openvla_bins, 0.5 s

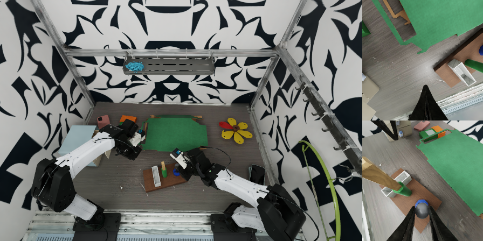R -14 223 840, -62 10 78, 56 -64 53, 26. L -236 180 861, 10 53 84, 88 34 -32, 0. Camera 914, 1 -62 -78

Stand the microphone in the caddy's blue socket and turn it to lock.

128 127 129 127 88 80 0 89 94 142 143 85 165 0
